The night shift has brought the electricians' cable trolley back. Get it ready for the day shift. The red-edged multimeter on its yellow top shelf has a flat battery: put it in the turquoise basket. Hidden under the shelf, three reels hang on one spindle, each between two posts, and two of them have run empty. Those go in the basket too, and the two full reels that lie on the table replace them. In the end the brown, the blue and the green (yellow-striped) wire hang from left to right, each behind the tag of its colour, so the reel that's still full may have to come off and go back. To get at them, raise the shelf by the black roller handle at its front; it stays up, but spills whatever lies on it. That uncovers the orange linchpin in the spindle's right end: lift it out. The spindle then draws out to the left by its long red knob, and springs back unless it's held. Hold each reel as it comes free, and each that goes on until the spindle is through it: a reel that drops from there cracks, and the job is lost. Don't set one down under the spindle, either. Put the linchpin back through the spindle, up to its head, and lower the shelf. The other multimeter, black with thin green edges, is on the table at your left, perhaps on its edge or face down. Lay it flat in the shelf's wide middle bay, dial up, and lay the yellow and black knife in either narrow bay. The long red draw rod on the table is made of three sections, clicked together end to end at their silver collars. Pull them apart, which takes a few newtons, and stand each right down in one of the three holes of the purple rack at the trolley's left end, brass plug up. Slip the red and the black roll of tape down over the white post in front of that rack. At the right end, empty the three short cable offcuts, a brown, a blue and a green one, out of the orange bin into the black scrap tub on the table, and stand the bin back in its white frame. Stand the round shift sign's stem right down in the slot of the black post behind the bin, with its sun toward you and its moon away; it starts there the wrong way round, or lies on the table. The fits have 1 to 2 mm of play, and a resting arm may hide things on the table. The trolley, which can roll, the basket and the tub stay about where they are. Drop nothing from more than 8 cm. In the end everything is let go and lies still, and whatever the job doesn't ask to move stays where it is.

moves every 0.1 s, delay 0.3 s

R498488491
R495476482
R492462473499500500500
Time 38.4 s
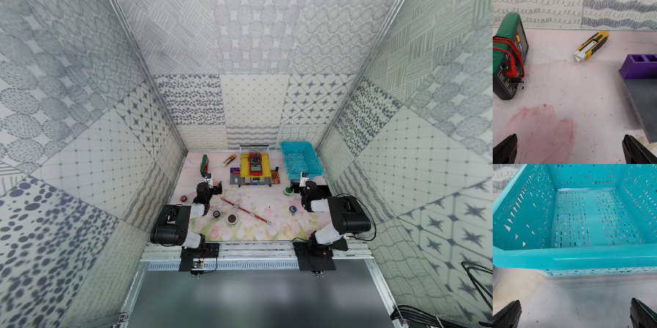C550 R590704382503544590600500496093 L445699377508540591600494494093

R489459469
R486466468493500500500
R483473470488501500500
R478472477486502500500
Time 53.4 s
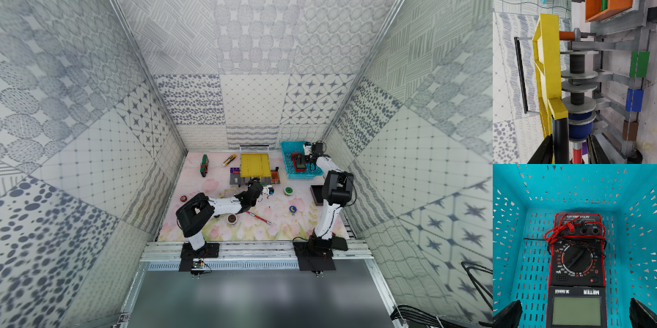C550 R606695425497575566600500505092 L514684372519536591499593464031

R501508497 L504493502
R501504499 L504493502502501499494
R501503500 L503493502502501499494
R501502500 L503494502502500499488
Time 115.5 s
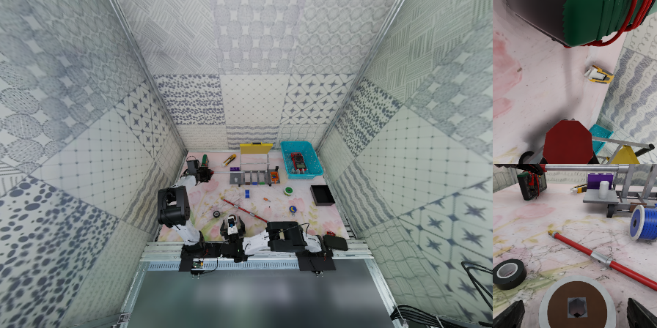C550 R477711321481527594598500520088 L440696395533567566498430571018

R500520506497498497500 L497500501
R501520504497498497500 L497500501
R501520502497498497500 L497500500
R501520501497498497500 L497500501
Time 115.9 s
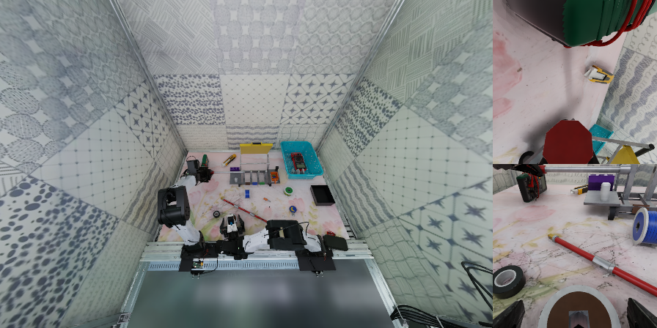C550 R476710323480527594598501520088 L440696395533567566498430571018

R501520501497498498500 L497500501
R501520501497498498500 L497500500
R502519501498498497500 L497500500
R502514501498498497500 L497500501
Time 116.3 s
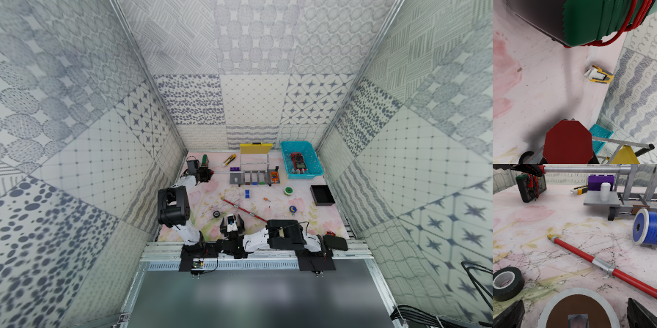C550 R476711323480527594598501520088 L440696395533567566498430571018

R501507500 L497500501
L497500500
L497500501
L497500501
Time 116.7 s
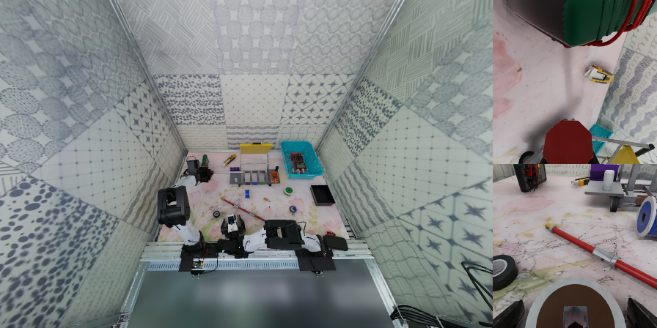C550 R477715323479530593598499522088 L440696395533567566498430571018

L497500501
L497500501
R501499500501501500460 L497500500
R500499500501501500460 L497500500
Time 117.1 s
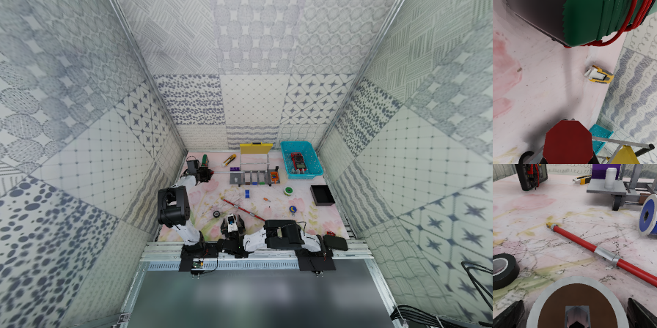C550 R476716323479530593597499523088 L440696395533567566498430571018

R500499500501501500460 L497500501
R500499500501501500460 L497500501
R500499500501501501460 L497500501
R500499500501501500460 L497500500
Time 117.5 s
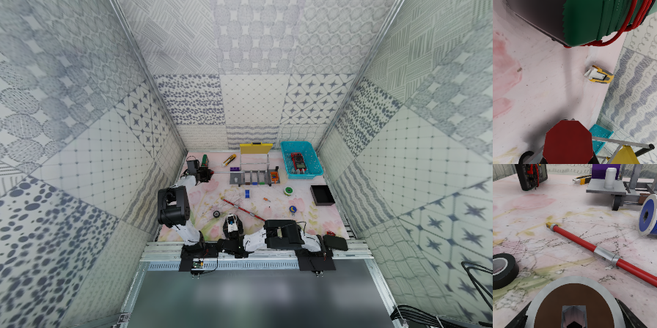C550 R477716323479530593597499523063 L440696395533567566498430571018

R501486501 L497500500
R501472501500501501490 L497500501
R501459510498503505490 L497500501
R501447518496505510490 L497500501
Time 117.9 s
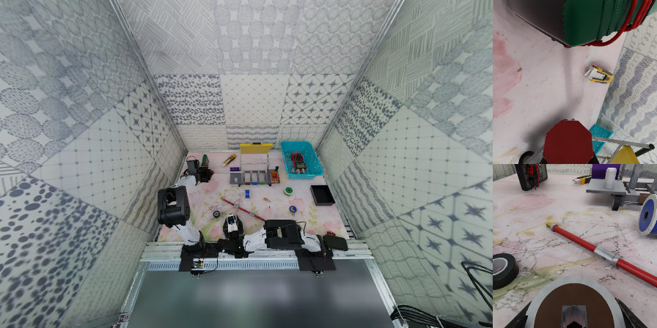C550 R477716323479530593597499522063 L440696395533567566498430571018

R500439541490511523490 L497500500
R501439560485515532490 L497500500
R505444572481518538490 L497500500
R507449574479518541490 L497500501
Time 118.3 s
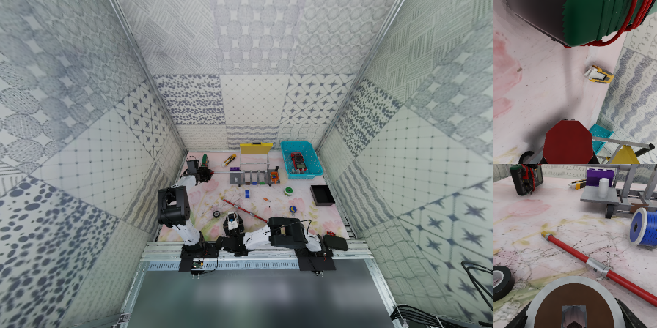C550 R478707328483532593598502517063 L440696395533567566498430571018

R509454569479517543490 L497500501
R511457565480516544490 L497500501
R517460563481516545490 L497500501
R522462562482517546490 L497500501
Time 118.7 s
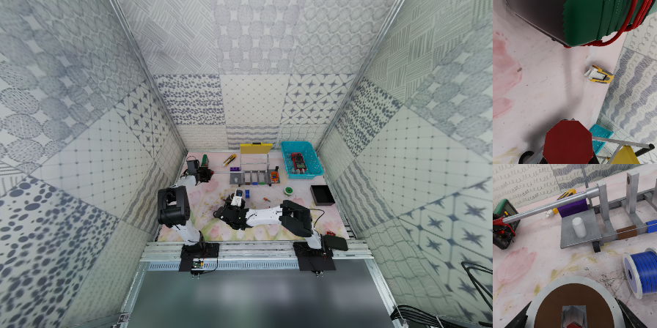C550 R482692356492543590592538490063 L440696395533567566498430571018

R527463561484518547490 L497500501
R528462561486518548490 L497500501
R526465554488517546490 L497500501
R521467549490515544490 L497500501
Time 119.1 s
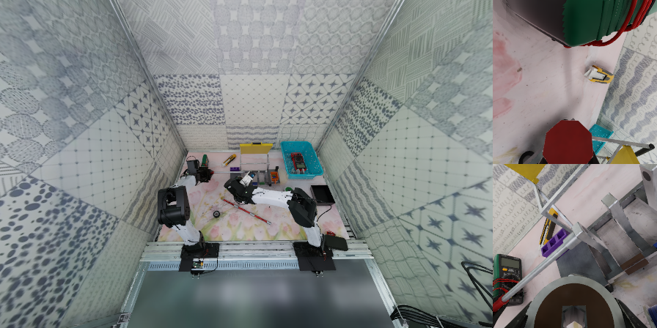C550 R493686380494555583565566461063 L440696395533567566498430571018

R507483529494509533490 L497500501
R495500512497503523490 L497500500
R485504498499498514490 L497500500
R484501496500496510490 L497500501
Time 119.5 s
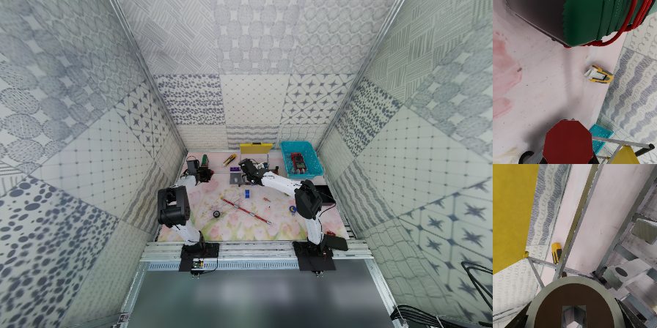C550 R507682399491561579526578443063 L440696395533567566498430571018

R486494498502496508490 L497500501
R487491500502497507490 L497500501
R489492499502497505490 L497500500
R489492499502497505490 L497500501
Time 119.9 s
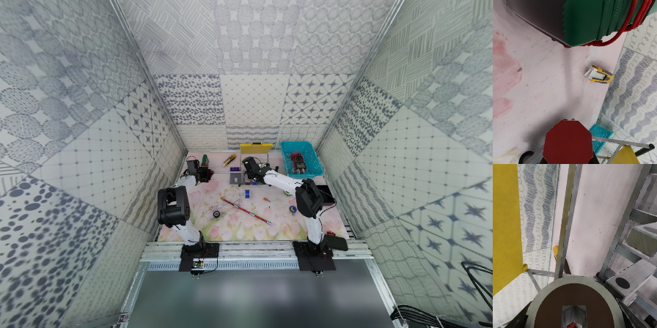C550 R506684399488562577520578441063 L440696395533567566498430571018

R490498499502497504490 L497500501
R493505499502498503490 L497500501
R495512498 L497500501
R495515498 L497500501
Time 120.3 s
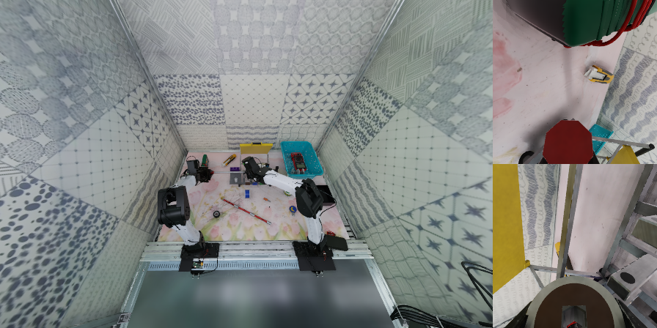C550 R503684399484561578518579442063 L440696395533567566498430571018

R495510499 L497500501
R496507500 L497500500
R499505500 L497500500
R500504500 L497500501
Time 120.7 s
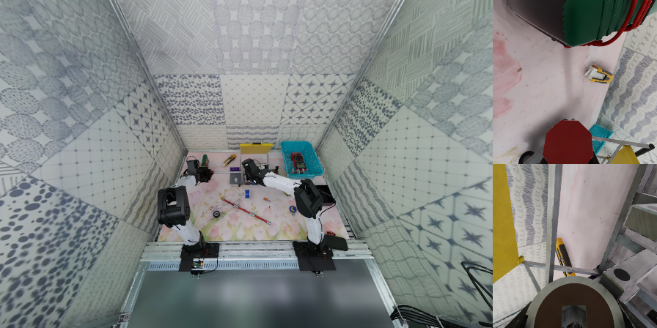C550 R502687398482560578518580443063 L440696395534567566498430571018

R501505500 L497500501
R501504500 L497500501
R501504500 L497500501
L497500501
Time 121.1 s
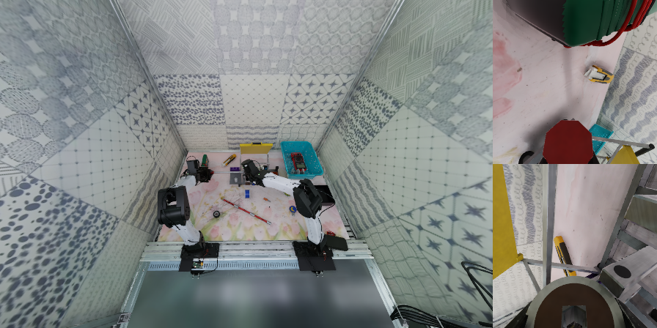C550 R502687398482559578517580443063 L440696395534567566498430571018

L497500501
L497500500
L497500500
L497500501
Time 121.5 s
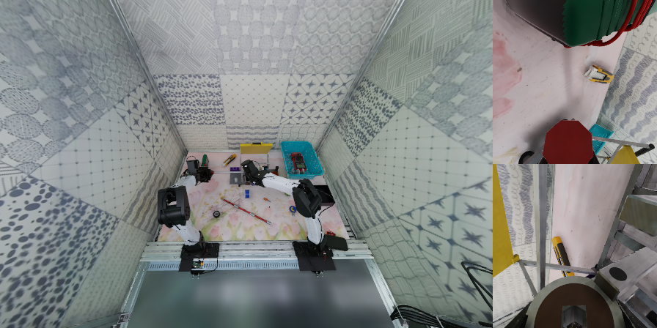C550 R502688398482560578518580443063 L440696395534567566498430571018

L497500501
R498499499 L497500501
R494498499500499500490 L497500501
R492498498 L497500501
R490497498500499501490 L497500501
R490496498 L497500501
R490495499 L497500500
R492497500500498505490 L497500500
R494498501500499507490 L497500501
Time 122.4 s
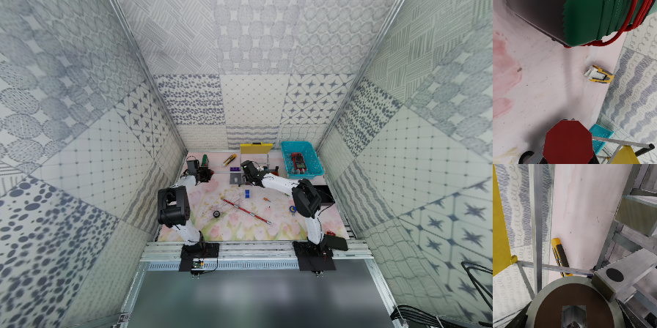C550 R502689398484560579518580443063 L440696395534567566498430571018

R496502502500498510490 L497500501
R498505502500498513490 L498500500
R499508502500498514490
R499511501498497514490
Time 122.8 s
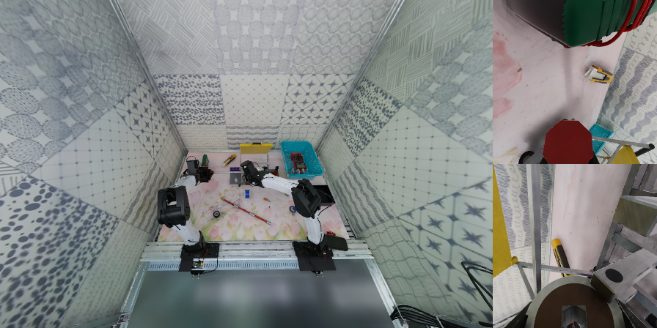C550 R502689398484559579516581443063 L440696395534567566498430571018

R498509500498497510490
R499507499497497508490
R499504500498498507490
R500502502500498508490
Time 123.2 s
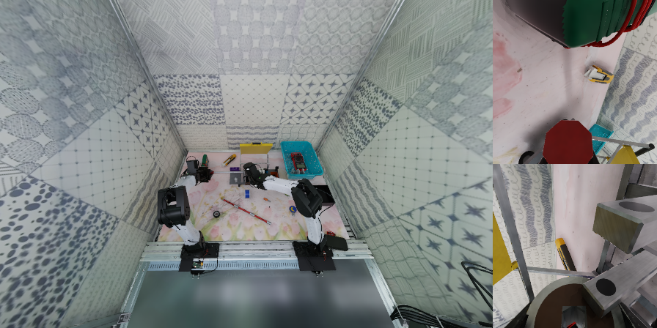C550 R502693399477556580507583444063 L439696395534567566498430571018

R500502503500498507490
R500502504501498507490
R500500505501499507490
R500499505501499505490
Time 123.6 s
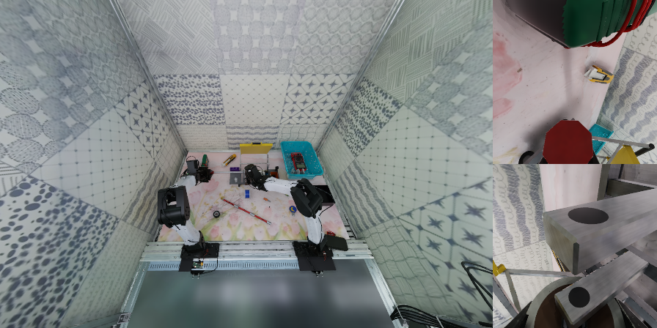C550 R503697397474557578505582442063 L439696395534567566498430571018

R500497505500499504490
R500497504500499503490
R500497504
R500497503
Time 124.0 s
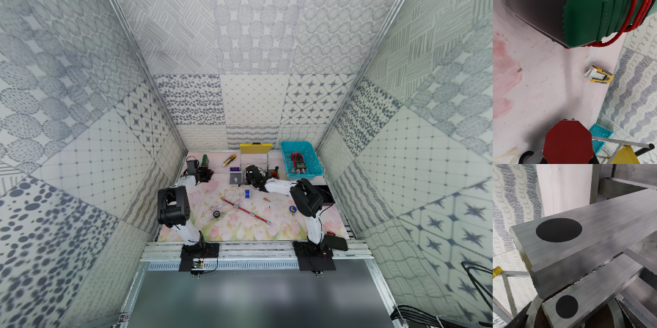C550 R503698398472555579502582443063 L439696395534567566498430571018

R500498503
R500498503
R499498502
R499498501
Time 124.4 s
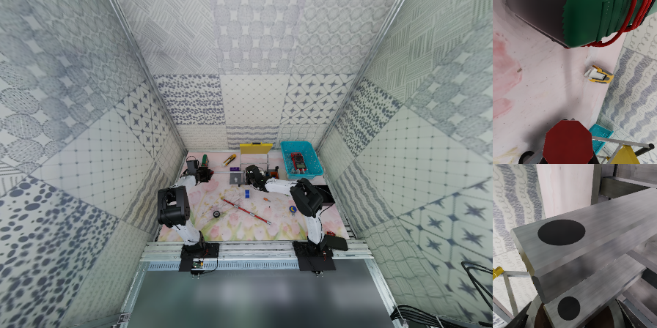C550 R503697398471555578501582443063 L439696395534567567498430571018

R499498501
R500498501
hold
hold
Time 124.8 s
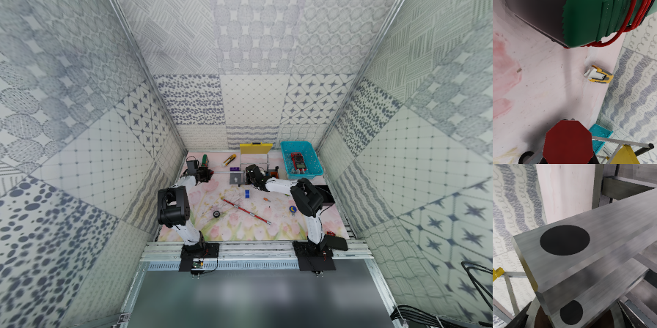C550 R503697398470555578501582443063 L439696395534566567498429571018

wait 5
R499498500 L504500500
R499498501 L510500500
R499498501 L513500500
R499498501 L517500501
R499498501 L520500501
L521500501
L517500501
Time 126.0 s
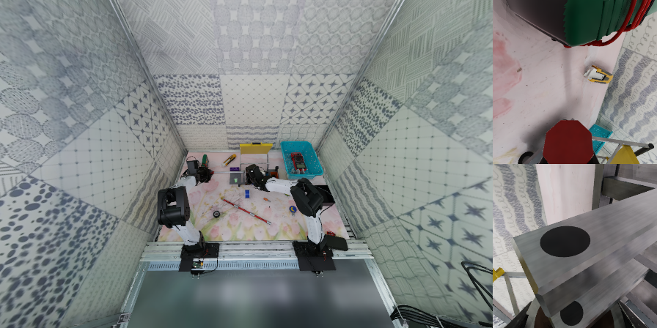C550 R503697399470555578501582442063 L440696395533566567498429571018

R500500500 L513500501
R500498501 L511500501
R500499501 L511500501
R500500502 L509500501
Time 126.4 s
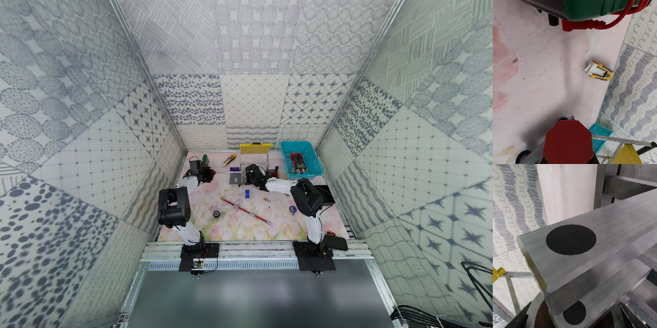C550 R503697399470555578501582443063 L443696395533566567498429571018

R498500500 L504500501
R497501498
R497500497
R499500497
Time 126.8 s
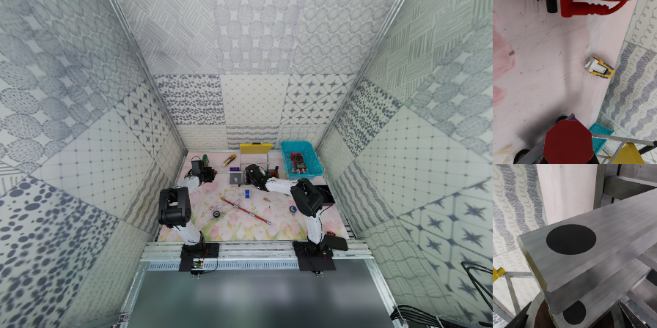C550 R503697399470555578501582442063 L445696395533566567498429571018

R501500500
R502499502
R502499501
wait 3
L507500500
L513500500
L517500500
L518500500
L511500499
L506500499
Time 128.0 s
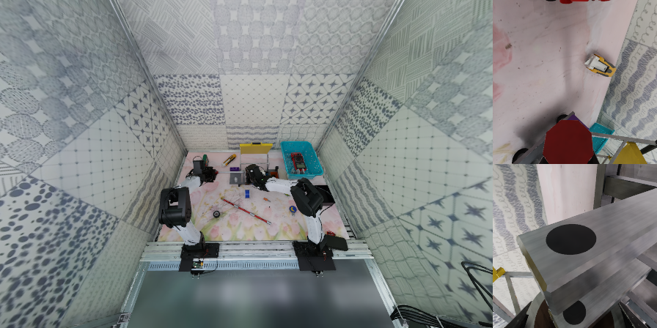C550 R503697399470555578501582442063 L449696395533567567498430571018

hold
hold
R501500500501500500518
R501500500501500500518
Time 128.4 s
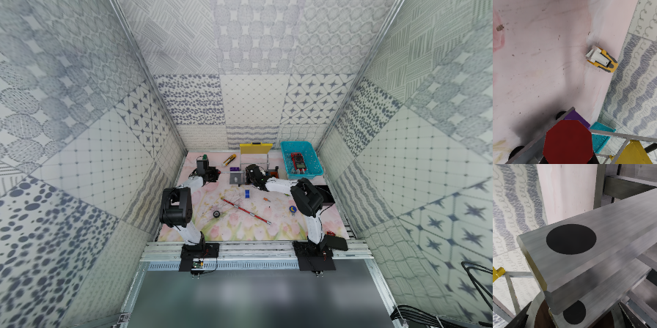C550 R503697399470555578501582442063 L452696396533567567498430571018

R501500500500500500516
R502503498
R502505497
R502505497
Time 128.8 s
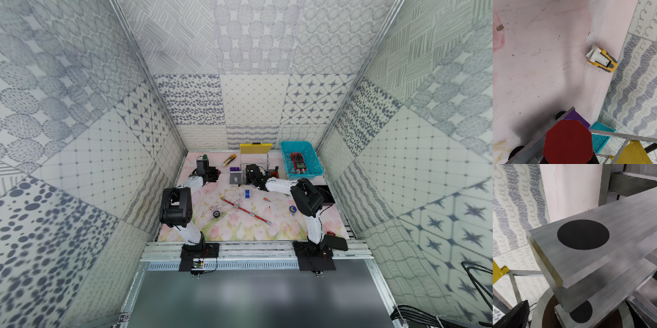C550 R502696399470553579499583444079 L452696396533567567498430571018

R504497489
R505489481
R508480475
R507470473
R505472469500496496500
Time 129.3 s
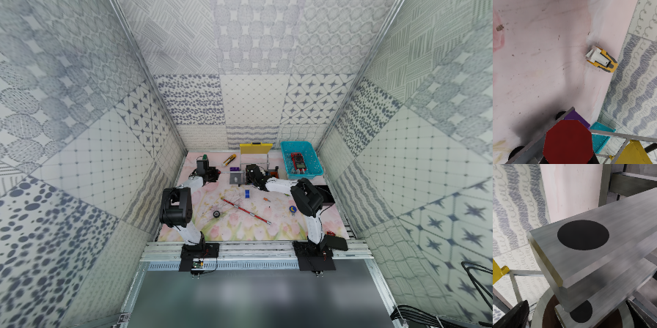C550 R504696398471555578500582443079 L452696396532567567498430571018

R505480466500493490500
R503494460499486478474
R500503456499480468474
R499508452499476461486
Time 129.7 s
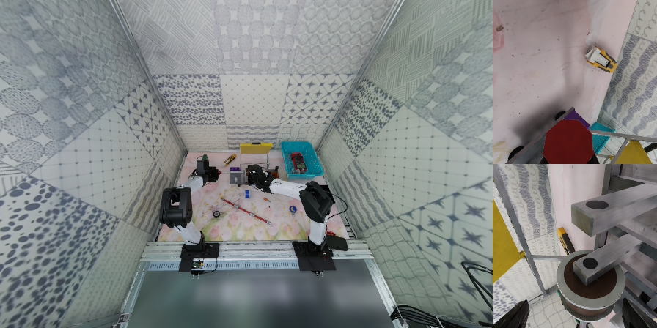C550 R505686390469554579502583444079 L451696396532567567498429571018

R500510450499474457500
R502508450499473456500
R503504451500472456500
R503499453501472456500
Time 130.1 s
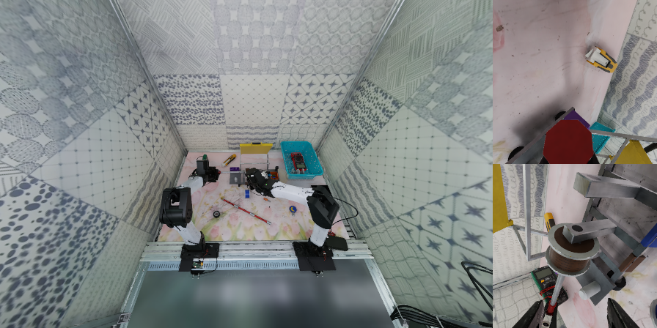C550 R503687376471563572538577449054 L451696396532567567498429571018

R503496454501472456500
R504497454501472456500
R506500454501472455500
R509508458501474456500
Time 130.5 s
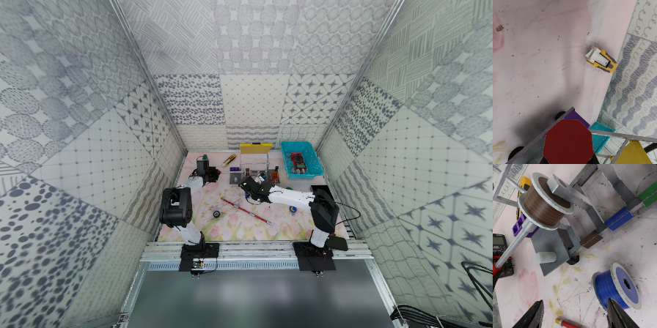C550 R500689360479573565578553466054 L451696396532567567498429571018

R511514462500475456500
R513523484500483466500
R514528504500490476500
R512521510500496485500
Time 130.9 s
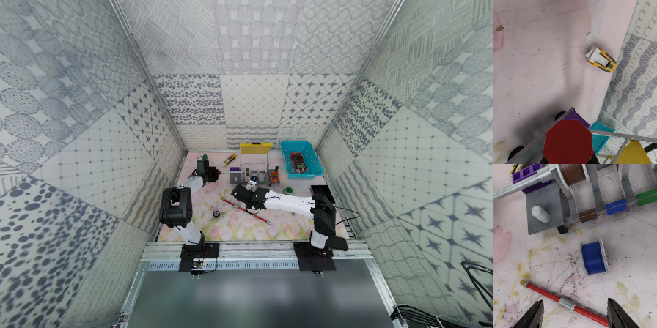C550 R498687348487577562596525489054 L451696396532567567498429571018

R510515509500498490500
R506509503500499493500
R504508501500499495500
R504507501500500495500
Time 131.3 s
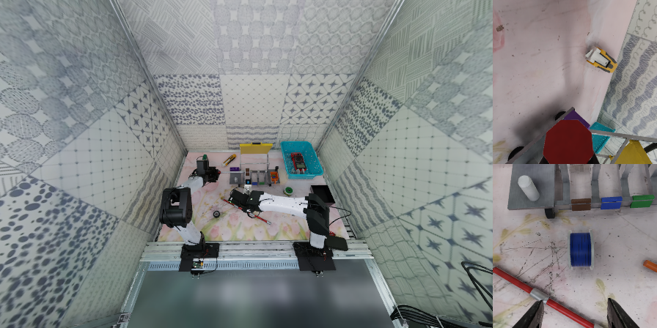C550 R500693346496579561600505500054 L451696396532567567498429571018

R504508501500500495500
R504507500500500496500
R503504500
R503501500
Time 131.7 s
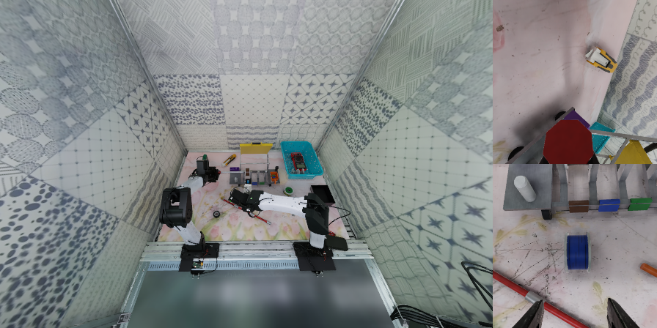C550 R501694347498579561600502501054 L451696396532567567498429571018

R502501499
R502501499
hold
hold
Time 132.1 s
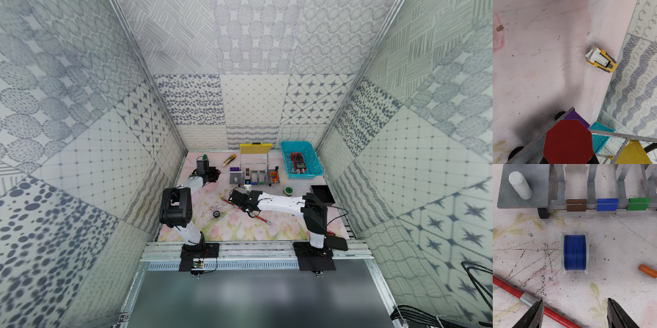C550 R501695347499579561600500501054 L451696396532567567498429571018

hold
R500509507
R500517514
R498524519
R497524521
R493519517
